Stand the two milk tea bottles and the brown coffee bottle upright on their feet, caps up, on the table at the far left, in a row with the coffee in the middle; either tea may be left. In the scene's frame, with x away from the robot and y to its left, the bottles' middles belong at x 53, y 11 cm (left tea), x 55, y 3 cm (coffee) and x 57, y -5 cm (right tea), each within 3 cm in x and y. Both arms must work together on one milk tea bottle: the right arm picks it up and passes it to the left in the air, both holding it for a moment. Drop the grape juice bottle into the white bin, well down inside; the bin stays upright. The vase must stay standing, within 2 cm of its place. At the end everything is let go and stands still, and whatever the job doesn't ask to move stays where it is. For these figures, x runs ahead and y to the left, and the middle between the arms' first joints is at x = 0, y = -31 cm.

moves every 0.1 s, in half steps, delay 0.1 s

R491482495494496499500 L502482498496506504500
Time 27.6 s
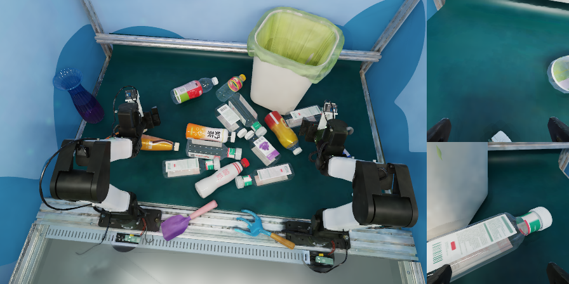C563 R598704380513544589599499486090 L437705392498551586599491508090

R481464490490492497500 L503466494495512509500
R462454483479482492500 L507454489490522517500
R444452479473474488500 L509446491488532523500
R435480468461470486500 L511462487482540528500
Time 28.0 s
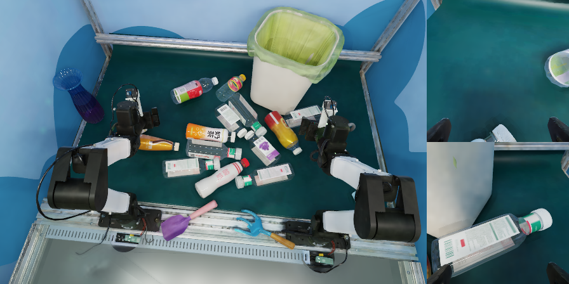C563 R594697379509548587600496492090 L437700391500554584600497502090

R431510454450468485500 L514482479477544532500
R435524446446470483500 L518496472473548533500
R435520444446470483500 L519496470475548532500
R437512446448470483500 L517490470477548532500
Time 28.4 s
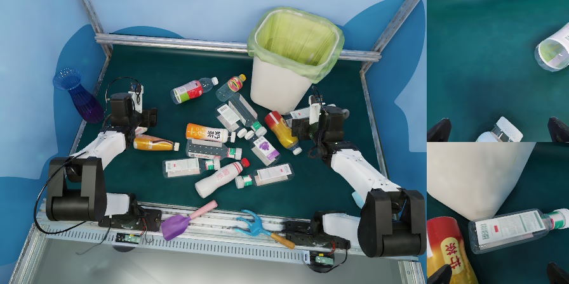C563 R582697374499566575599490510090 L439699388507564576598511482090

R439506447450470483500 L517488470477548532500
R441510447448472483500 L517488468477548530500
R443518445444474481500 L515488466477548530500
R445518445444476479496 L515492462475548530495
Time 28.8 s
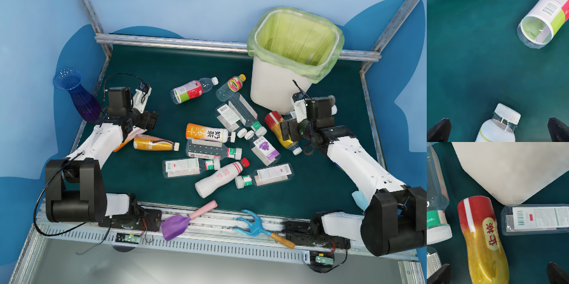C563 R570696370492580559595488529090 L441698385512574566589522460090

R447512443444476479500 L514496461475548530495
R450506442444476479500 L514500459473548529494
R454504440444476479500 L516506456471548529500
R456502438444476479500 L516508454469546529495
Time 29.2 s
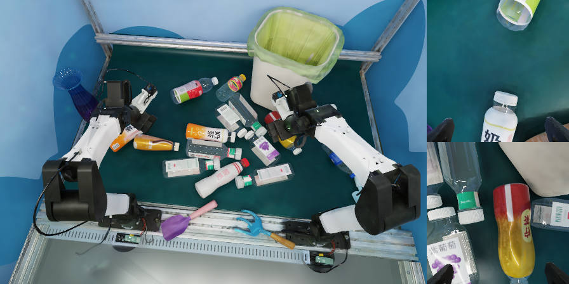C563 R559695366492592538589490544087 L441696381512583555575529440083

R456504434442476479500 L518506452467546529500
R462508433446478481500 L514504453467546531500
R468514435448480483500 L510504451467544531500
R480524438455482486500 L505504449467542533495
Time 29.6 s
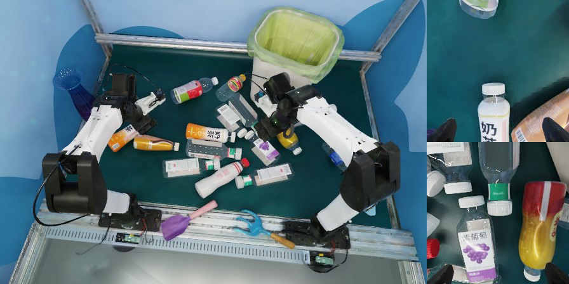C563 R550695362496598518583493555087 L444696376510591541556529422080

R485530445461486488500 L503502447467542533495
R494534454469490491500 L501500448465542533494
R499536464477492492500 L499498448465542533500
R501524472484494495500 L499496446465542531500
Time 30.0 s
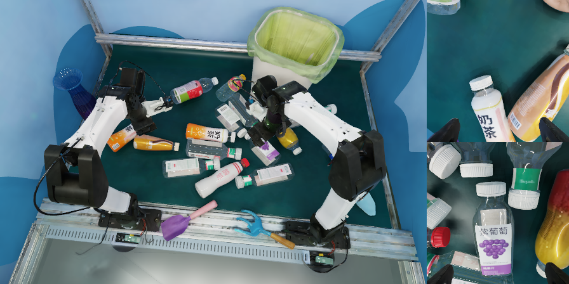C563 R547700358499600505580498560087 L446696372503596528534525409072

R504516474487494495500 L497496444463540532500
R504514476487494495500 L495496444463540534500
R506514475487496495500 L495498444463540534500
R506514475487496495500 L493504446465536531500
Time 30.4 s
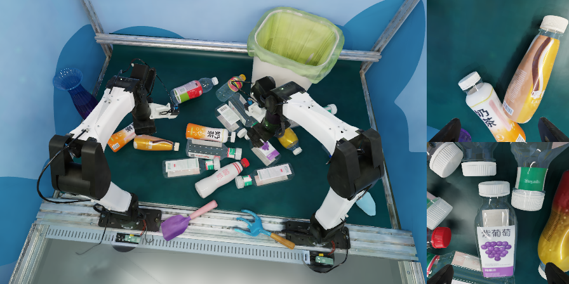C563 R547700358499600505580498560087 L448695368493598516512517402072

R506514475487496495500 L491506449466532527500
R506514475487496495500 L490514455470526523500
R506514475487496495500 L488516461476520518500
R506514475487496495500 L489514467479516516500
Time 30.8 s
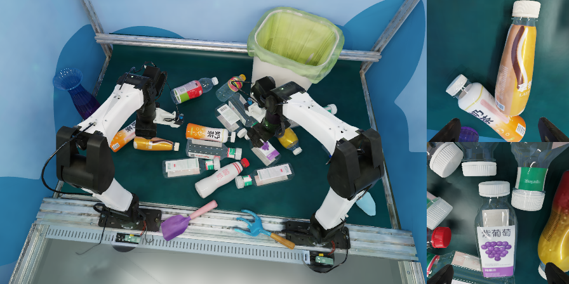C563 R546700358499600505580498560087 L448697364484598508497507400072

R506512477487496495500 L489516471483510512500
R506508481490498497500 L489520471483508510500
R507504487494498497500 L491524469483506508500
R505500491 L491528471484504505500
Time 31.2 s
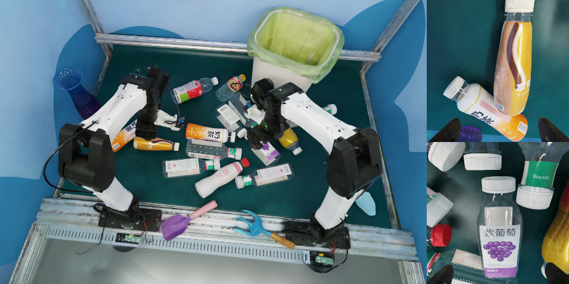C563 R546702356500600501579499562087 L448698364481598507493505400072

R505500491 L493522472486504505500
R505500491 L494516476486504505500
R503500494 L494510478486504505500
R503500494 L494508476486502503500
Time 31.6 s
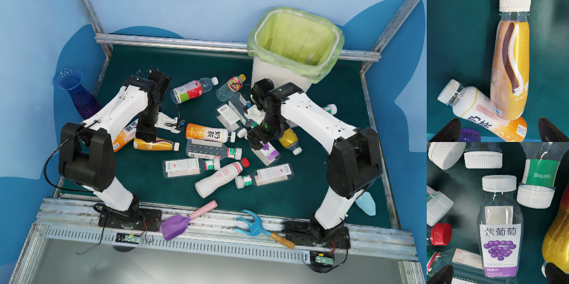C563 R547702356500600501579499562087 L448700363480598506492504400072

R503500494 L494508476488502503500
R505500493 L494506476488502503500
R505500493 L494506476488502503500
R504500496 L494506476488502503500
R504500496 L494506476488502503500
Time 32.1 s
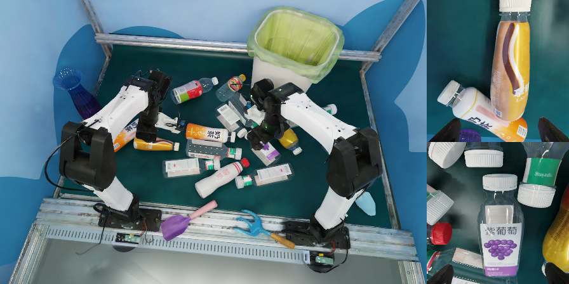C563 R547702356500600501579499562087 L448701363480598506492504400072

R504500496 L494506476488502503500
R504500496 L494506474488502503500
R504500496 L494506474488502503500
R504500496 L494506474488502503500
R504500496 L494504476488502503500
R504500498 L494504476488502503500
L494504478490502503500
L494504482490500503500
L496504482490500503500
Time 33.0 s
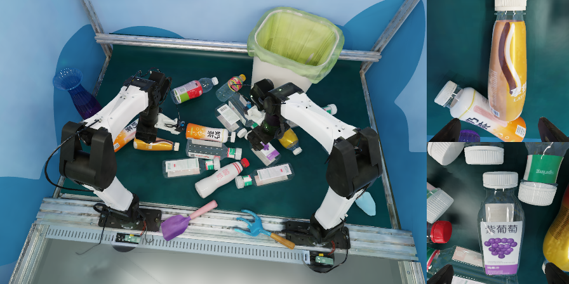C563 R547702355501600500578500562087 L447701362479598504491502400072

L497504484492500503500
L497504484492500503500
L497502484492500503500
L495502484492500503500
L495502484492500503500
L495504484492500503500
L495502484492500503500
L495502484492500503500
L495502486492500503500
L495502484492500503500
R506524495 L504526482490500503500
R511548491 L514548477490498503500
R509566493 L514570477490498503500
R501564506506502503500 L509576487494496501500
R492552519511502507500 L502566500
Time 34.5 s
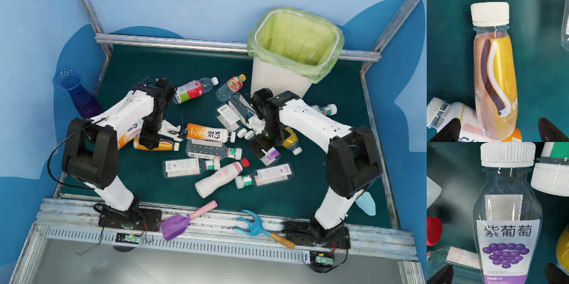C563 R550711351504600495578501562087 L449710358477597499488496401072

R490548523511502507500 L503556506502494498500
R490540521509502505500 L503546508504494498500
R492534521509502505500 L502540504
R494526519509502505500 L500532502
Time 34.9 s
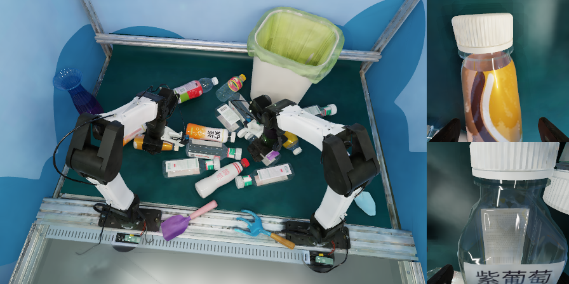C563 R549718352502600497578500562087 L450717359478598500489498401072

R495524514506502503500 L500528500
R495514514506502503460 L500518500498496500462
R497508512504502504460 L500512496498496500462
R497502510504502504468 L499506494496496500480
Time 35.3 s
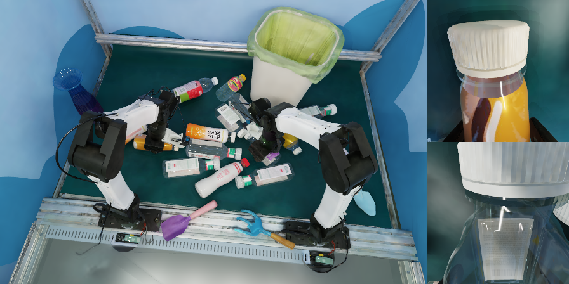C563 R549721352502600497578500562050 L450720360478598501489499401048

R497502510504502502486 L499506494496496500486
R497502510504502502487 L497506494496496500487
R499502510504502502487 L499506494496496500487
R497502510504502502487 L499506494
R497502510 L499506494
R497502510 L497506494
R499482510 L501486494
R499462508 L503466494498496500490
R499426508 L505430491
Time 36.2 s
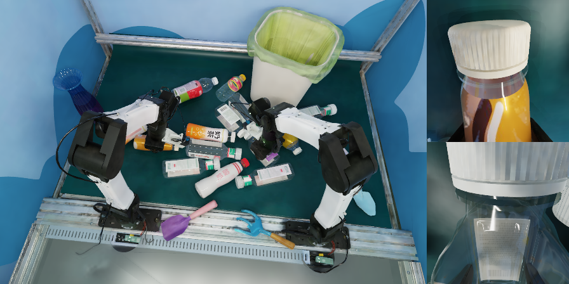C563 R549721352502600497578500562049 L450720359478598501490498401048

R499392510506500503490 L505398493500496498490
R501376506506500503490 L505380491
R506372499 L503378484
R509408491 L498418474
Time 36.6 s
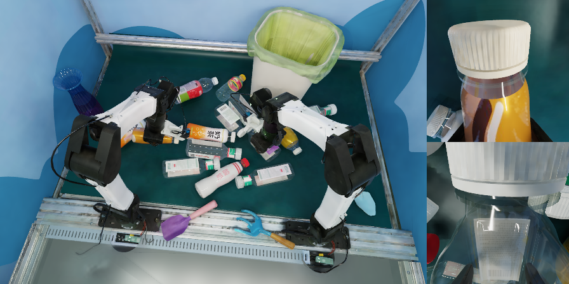C563 R547707355500600500578500562049 L451705362479598504490502400048

R511444489 L495454470492498503490
R511470487 L495478472492498503490
R507476493 L498482480
R502476500 L499484488
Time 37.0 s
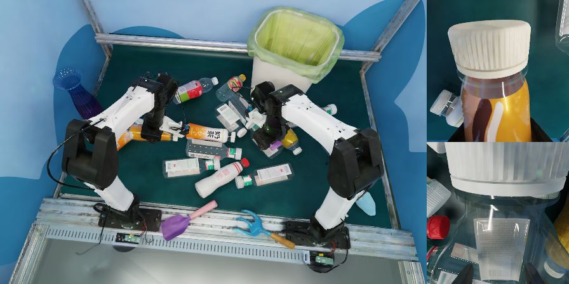C563 R548703353502600497578500563049 L451701360478598501490499401048

R502476502506502503490 L497484492
R500476504506502503490 L497484492
R500476504506502503490 L497484492
R500476504506502503490 L497484492
R500476504506502503490 L497484492
R500476504506502503490 L499484492
R500476504506502503490 L499484494
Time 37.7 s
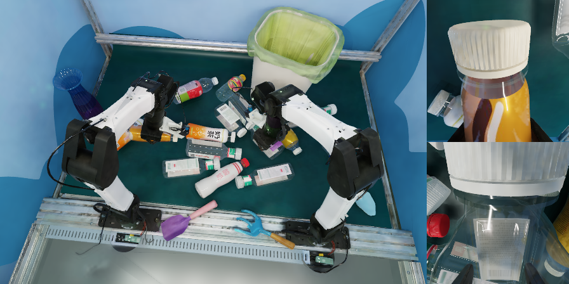C563 R549703353502600497578500562049 L451701359478597500490498400048

R500480504506500503490 L500486498
R498486504 L500488500
R500494502 L502488502
L502488502
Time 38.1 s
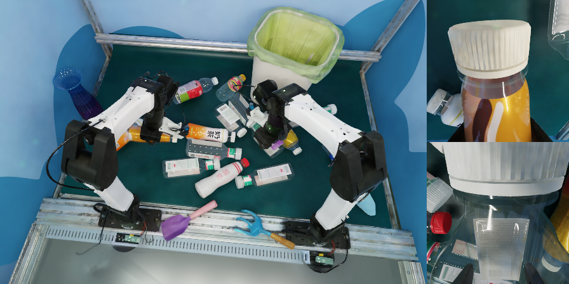C563 R549700353501600499578500562049 L450701358477597499491497400048

R498498504 L502488502
R498498504 L502488502
R498498504 L502488502
R498498502 L502488502
R498498504 L502490502
R498498502 L502494500
R498498504 L500498500
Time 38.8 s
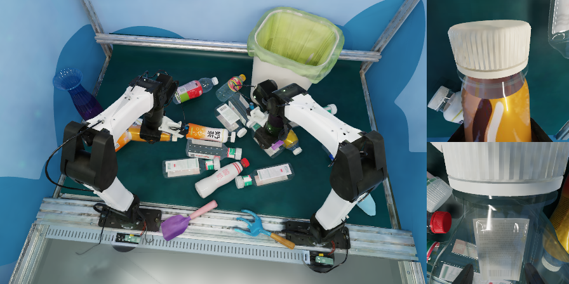C563 R549700353501600499578500562049 L451699358478598501491499400048

R498498504
R498498504
R498498504
R499482508506502501490 L499496514507494493490
R499466514511502505490 L500490526513490487490
R502444524519506508490 L502484544522484478490
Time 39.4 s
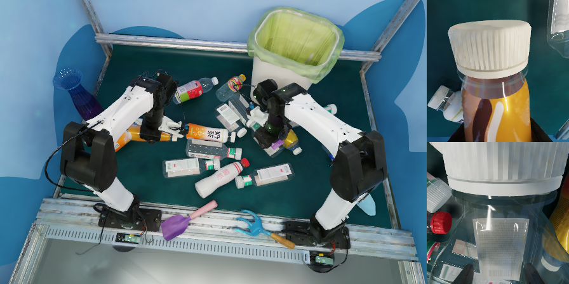C563 R549699354500600501578500562048 L451699359479598501492500400048

R505430528523508510490 L500478562531476471490
R507418531527508510490 L503476572535474469490
R507416531527510510490 L507474576539474466490
R506442524519508506490 L510482561530482473490
